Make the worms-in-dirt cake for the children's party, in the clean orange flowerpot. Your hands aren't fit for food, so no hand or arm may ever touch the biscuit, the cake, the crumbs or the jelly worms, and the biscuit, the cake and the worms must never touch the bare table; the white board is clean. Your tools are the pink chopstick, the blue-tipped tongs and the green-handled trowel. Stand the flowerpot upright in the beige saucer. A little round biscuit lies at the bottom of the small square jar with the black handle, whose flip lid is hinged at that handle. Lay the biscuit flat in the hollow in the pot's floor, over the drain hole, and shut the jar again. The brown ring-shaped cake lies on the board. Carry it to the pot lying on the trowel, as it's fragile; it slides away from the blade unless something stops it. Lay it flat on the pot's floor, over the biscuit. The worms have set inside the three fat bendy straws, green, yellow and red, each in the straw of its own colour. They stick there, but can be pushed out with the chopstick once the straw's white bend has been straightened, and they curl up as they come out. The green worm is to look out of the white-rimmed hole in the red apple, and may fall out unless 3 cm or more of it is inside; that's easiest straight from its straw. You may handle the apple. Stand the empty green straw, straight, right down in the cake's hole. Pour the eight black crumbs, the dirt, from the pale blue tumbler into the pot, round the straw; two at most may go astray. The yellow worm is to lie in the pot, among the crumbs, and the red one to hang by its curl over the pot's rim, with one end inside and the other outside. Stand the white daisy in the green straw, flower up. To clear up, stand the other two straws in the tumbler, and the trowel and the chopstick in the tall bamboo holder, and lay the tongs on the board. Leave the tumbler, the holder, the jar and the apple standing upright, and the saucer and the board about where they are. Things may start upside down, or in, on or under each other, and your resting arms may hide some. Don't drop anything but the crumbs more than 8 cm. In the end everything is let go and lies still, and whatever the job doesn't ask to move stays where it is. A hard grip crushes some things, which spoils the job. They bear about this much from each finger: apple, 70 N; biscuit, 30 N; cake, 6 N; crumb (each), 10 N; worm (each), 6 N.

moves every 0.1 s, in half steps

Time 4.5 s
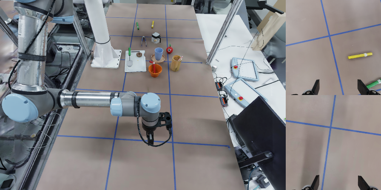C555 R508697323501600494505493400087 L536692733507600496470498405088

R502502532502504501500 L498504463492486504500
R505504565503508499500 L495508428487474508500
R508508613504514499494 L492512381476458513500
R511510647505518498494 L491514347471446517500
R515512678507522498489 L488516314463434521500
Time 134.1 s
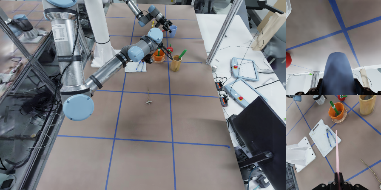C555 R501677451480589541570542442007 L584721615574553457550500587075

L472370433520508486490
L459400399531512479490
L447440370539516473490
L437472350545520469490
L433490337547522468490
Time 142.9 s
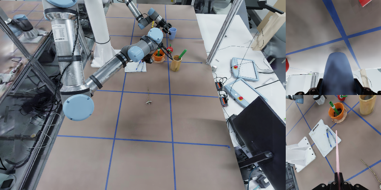C555 R501677451480589541570542442007 L584731615575551457550500587074

L498530499
L498516499
L498508499
L500504500
hold
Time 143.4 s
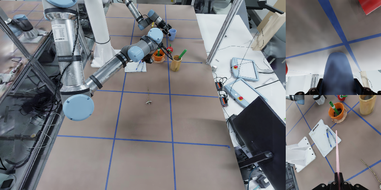C555 R501677451480589541570542442007 L584733615575551457550500587074

hold
hold
hold
L500500500499500502514
L500500500500500500514
L500500500500500500514
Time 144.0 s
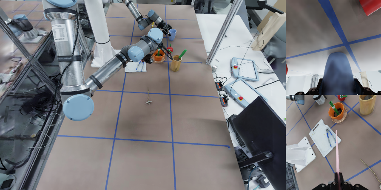C555 R501677451480589541570542442007 L584734615574551457550501587077

L499498502500500500514
L499498502500500500507
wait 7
L487488508
L471476516
L447454531
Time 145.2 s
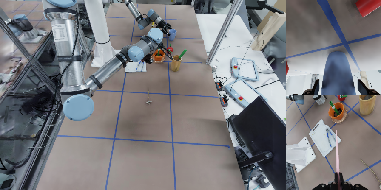C555 R501677451480589541570542442007 L583732616574551457550501587088

L424436544
L406432565514512507495
L397432585529524514495
L398444600545538522489
L407454612558548528489
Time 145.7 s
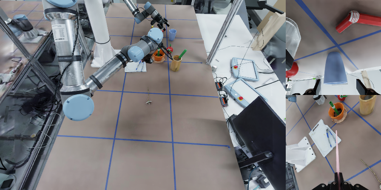C555 R501677451480589541570542442007 L570723627568559457557495582083

L411466617565554533487
L414472621571558535487
L416476621572560537486
L415476623572560537487
L415476623572562537487
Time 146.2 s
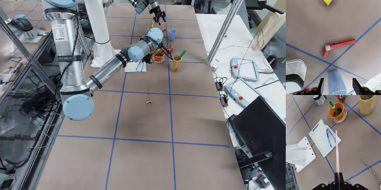C555 R501677451480589541570542442007 L559719643547581465578481560070

L415476623572562537487
L417476624572562537487
L417476624574562538488
L419480625574560538486
L419482625574560538488
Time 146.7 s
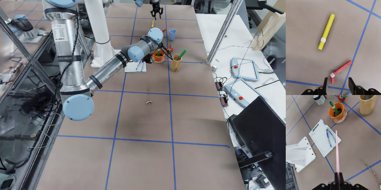C555 R501677451480589541570542442007 L546716663520598493596482521051

L421514625572560537487
L422544623570558537488
L438588601555546530493
L453622577541534523493
L472624552525522515500
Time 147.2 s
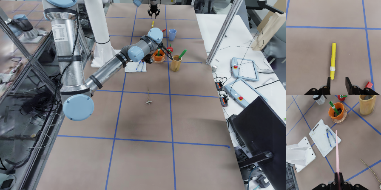C555 R501677451480589541570542442007 L536724680505598521600497491038

L485620531514512509500
L492586516507508504500
L496556507
L499532504
L500516500
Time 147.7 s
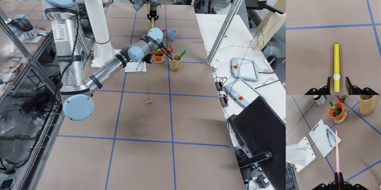C555 R501677451480589541570542442007 L535736683503597525599500487038

L500508500
L501504498
hold
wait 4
L499516504
L500534506
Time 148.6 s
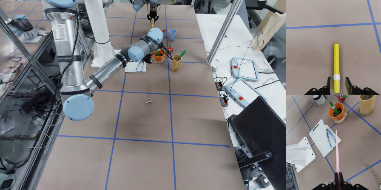C555 R501677451480589541570542442007 L535737683503597525599500486038

L500552506
L500564506
L499564504
L499562504
L499546502
